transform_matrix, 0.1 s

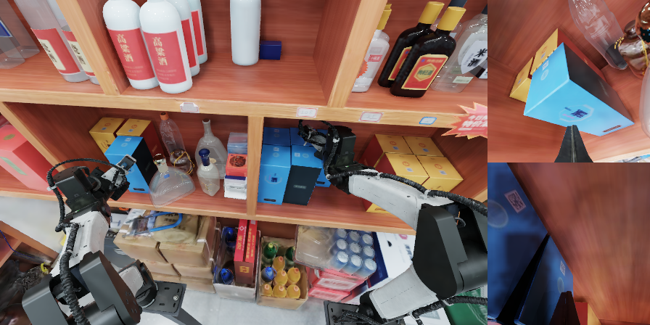R 486 -224 256, 96 -17 -24, 17 -36 92, 0. L 299 463 213, 94 15 -31, -12 -70 -70, 0. Camera -107 12 734, 68 7 -73, 11 -99 0
right matrix: 0.241 0.169 0.956 0.486 0.918 -0.359 -0.168 -0.224 0.315 0.918 -0.242 0.256; gripper: 0.000
left matrix: 0.322 -0.116 0.940 0.299 -0.695 -0.703 0.152 0.463 0.643 -0.702 -0.307 0.213; gripper: 0.000

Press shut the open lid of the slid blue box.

right matrix: 0.299 0.266 0.916 0.456 0.899 -0.401 -0.177 -0.241 0.320 0.877 -0.359 0.258; gripper: 0.015
left matrix: 0.324 -0.116 0.939 0.299 -0.694 -0.703 0.153 0.463 0.643 -0.701 -0.308 0.213
